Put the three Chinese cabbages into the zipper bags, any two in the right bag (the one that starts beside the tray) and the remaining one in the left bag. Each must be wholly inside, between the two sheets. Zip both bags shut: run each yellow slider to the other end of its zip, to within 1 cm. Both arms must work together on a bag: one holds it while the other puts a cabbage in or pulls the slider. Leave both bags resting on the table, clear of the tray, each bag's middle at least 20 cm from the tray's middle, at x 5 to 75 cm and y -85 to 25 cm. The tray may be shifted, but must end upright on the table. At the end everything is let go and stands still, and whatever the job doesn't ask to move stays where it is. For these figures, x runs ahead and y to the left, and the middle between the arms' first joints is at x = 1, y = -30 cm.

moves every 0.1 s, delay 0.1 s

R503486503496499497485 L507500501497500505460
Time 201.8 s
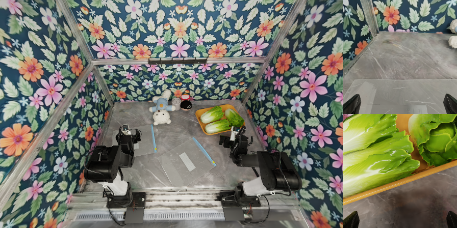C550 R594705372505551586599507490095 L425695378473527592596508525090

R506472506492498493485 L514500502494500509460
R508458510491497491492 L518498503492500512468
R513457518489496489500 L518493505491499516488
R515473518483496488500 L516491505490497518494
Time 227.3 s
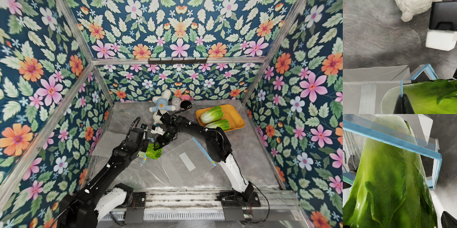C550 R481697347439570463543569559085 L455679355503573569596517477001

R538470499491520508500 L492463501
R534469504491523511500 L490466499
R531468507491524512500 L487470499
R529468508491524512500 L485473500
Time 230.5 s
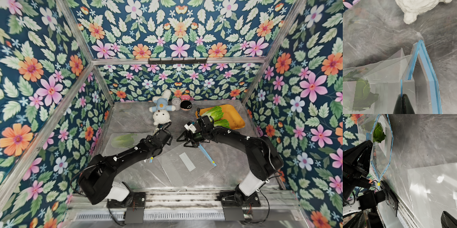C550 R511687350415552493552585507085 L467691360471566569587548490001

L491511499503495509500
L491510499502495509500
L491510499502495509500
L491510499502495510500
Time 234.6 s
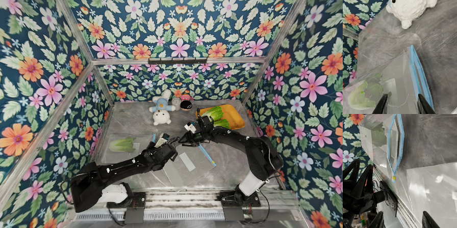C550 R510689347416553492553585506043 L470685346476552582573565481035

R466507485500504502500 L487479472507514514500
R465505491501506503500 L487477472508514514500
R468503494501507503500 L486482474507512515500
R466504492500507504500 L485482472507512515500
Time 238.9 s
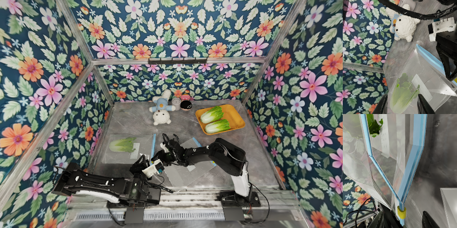C550 R469708331415552499552585496043 L464670321504531595541586470035

R491503500
R493503501
R496502502
R498500502
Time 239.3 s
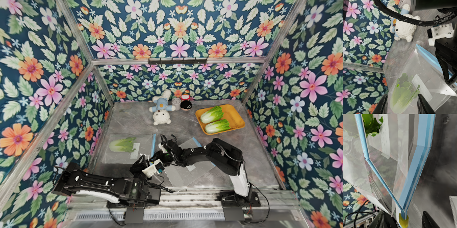C550 R467709330415552499552585496043 L464670321503531595541586470035

R499499502
R499499502
hold
hold
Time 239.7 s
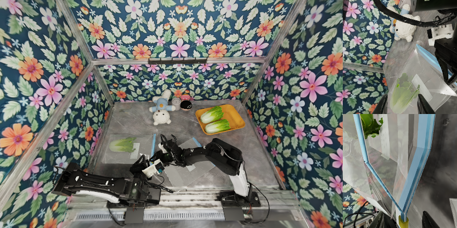C550 R467709331415552499552585496043 L464670321503531595541586470035

hold
hold
hold
R500501500500500500460
R500500500500500500460
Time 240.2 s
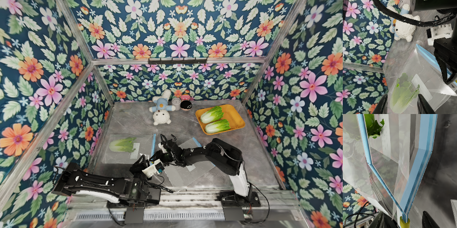C550 R467709331415552500552585497016 L464670321503532595541586470035

R500500500500500500480
R500500500500500500489
R500500500500500500489
R500500500500500500489
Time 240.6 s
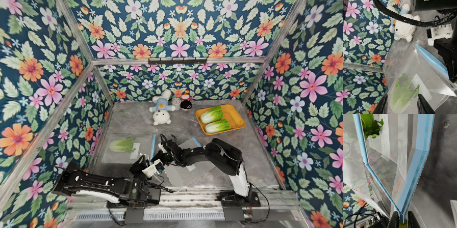C550 R467709331415552500552585497011 L464670321503532595541586470035

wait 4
R499485500496501502490
R498470500493501503490
R499469500493501503490
R500457500491501503490
R500448500489501504490
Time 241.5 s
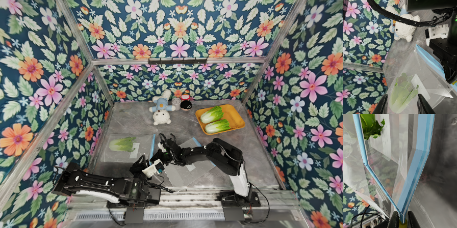C550 R466705331414551498551586491011 L464670321503532595541586470035

R500453499491500504490
R501451499490500505490
R504452499488501504490
R505461500489501502490
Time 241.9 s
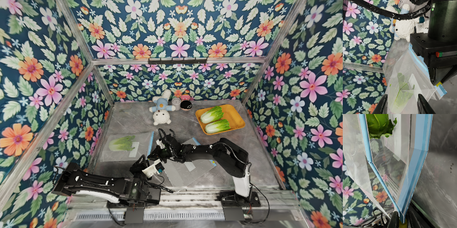C550 R464694331412547495547586482011 L464670321503532595541586470035

R505456500490501503490
R505455499490500504490
R505456499490500504490
R505464499493500503490
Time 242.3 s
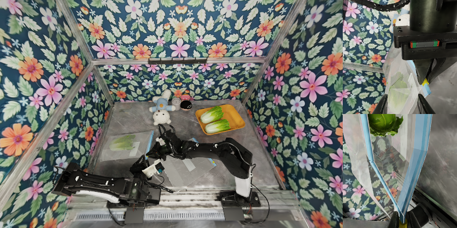C550 R463684331411545492545585472011 L464670321503532595541586470035

R505467496495499503490
R505467495497499503490
R505466494498499504490
R504466492499499504490 L500501501
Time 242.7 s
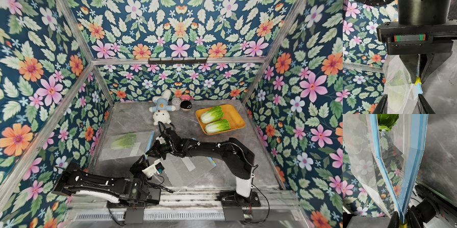C550 R463682330411546491546583468011 L464670321503532595541586470035

R503467492501499505490 L500501503
R503467492502498505490 L500502504
R502468492503498505490 L501503504
R501469493503498505490 L503504505500502503500
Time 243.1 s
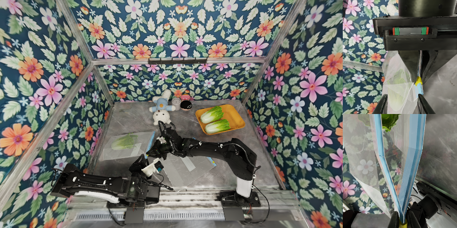C550 R464680329412546491547582466011 L463670322503532595544585470035

R501470495503499506490 L504504507501502503500
R501471497503499506490 L505503505501502503500
R501472498504499506490 L507503502501503503500
R501472498504499506490 L508502500501503503500
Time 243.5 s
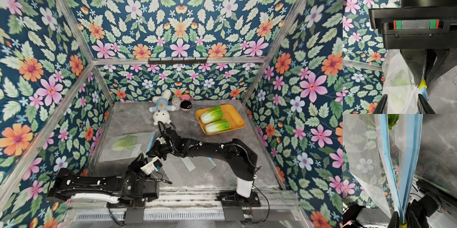C550 R464680328412546490547581465011 L463670323503532595543585470035

R501472498504499506490 L506502500
R501474499504499506490 L504502500
R499477499504498506490 L503503500
R498479498503498506490 L502504499
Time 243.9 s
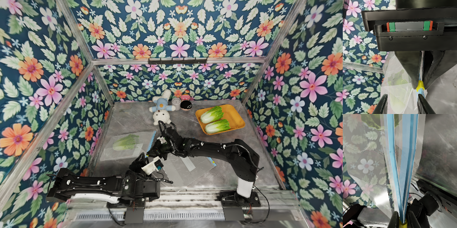C550 R465678329412547492547581465011 L464670324504530595543586471035

R497481498503497506490 L501505499
R496482497503497506490 L501506499
R496483497502497506490 L500506499
R496483497502497506490 L500507499497500501500
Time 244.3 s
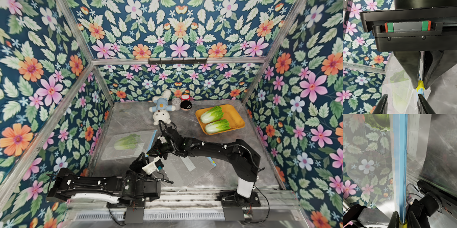C550 R465677329412547493546582466011 L464669324503528596542587473035

R496484496502497506490 L500508498496501501500
R496486496501497505490 L500508498496501501500
R495487496501497505490 L500509498495501501500
R495488496501497505490 L500510498495501501500
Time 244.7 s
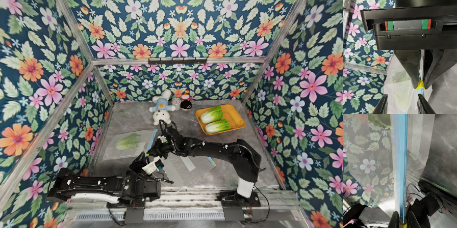C550 R465676329412546493546582467011 L464668324503526596541588475035

R495489496501497505490 L500510497495501500500
R496490496500497504490 L500510497494500499500
R496491496500497504490 L500511497494500499500
R497492495500497503490 L500512497493500499500
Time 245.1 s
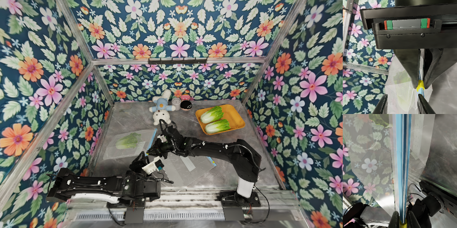C550 R465675330411545493544584468011 L464667324503525597540588476035

R497493495500497503490 L501513497493501499500
R497494495500498502490 L502514496492501499500
R498495495 L502514496492501499500
R498495495 L502514496492501499500
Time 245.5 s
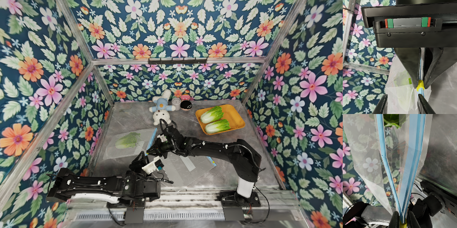C550 R465675330411544493544584468011 L463667324503524597540589477035

R498495495 L502514496492501499500
R498495495 L502514496492501498500
R498495495 L502514496492501498500
R498495495 L501515497492501499500
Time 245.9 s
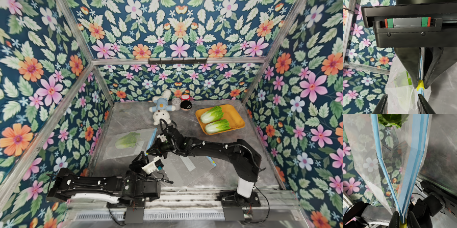C550 R465675330411544493544584468011 L463667324502524597540589477035

R498495495 L501515497492500498500
R498496495 L502515496492501498500
R498496495 L502515496492501498500
R498496495 L502515496492501498500
R498496495 L502515496491501498500
R498496495 L502515496491501498500
R498496495 L502515496491501498500
R498496495 L502515496491501498500
R498496494 L502515496491501498500
R498496495 L502515496491501498500
R498496495 L502515496491501498500
R498496495 L502515496491501498500
R498496495 L502515496491501498500
R498496495 L502515496491501498500
R498496495 L502515496491501498500
R498496495 L502515496491501498500
R498496495 L502515496491501498500
R498496494 L502515496491501498500
R498496495 L502515496491501498500
R498496494 L502515496491501498500
R498496495 L502515496491501498500
R498496495 L502515496491501498500
R498496495 L502515496491501498500
R498496494 L502515496491501498500
R498496494 L503515496491501498500
R498497495 L503515492491501498505
R498497495 L503514489491501498505
R498497495 L502514486491500498500
